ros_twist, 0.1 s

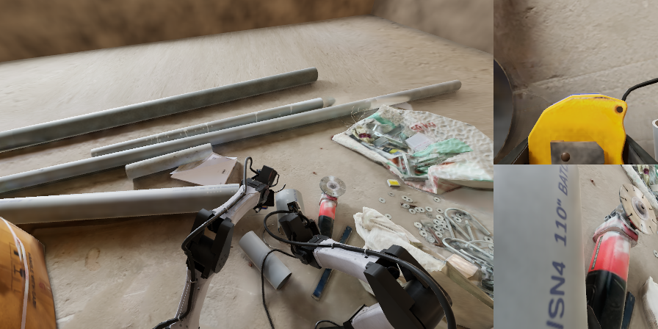R 347 -184 94, 74 -38 -55, -5 -85 53, 11. L 481 -19 74, 47 -7 -88, -11 -99 2, 70. Camera -65 41 861, 70 -1 -72, -6 -100 -4

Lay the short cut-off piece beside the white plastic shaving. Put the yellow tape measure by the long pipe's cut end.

right_twist: {linear: {x: 0.005, y: 0.001, z: -0.046}, angular: {x: -0.01, y: -0.04, z: -0.02}}
right_gripper: {position: 0.000}
left_twist: {linear: {x: 0.001, y: -0.001, z: -0.033}, angular: {x: 0.00, y: 0.00, z: 0.00}}
left_gripper: {position: 0.029}
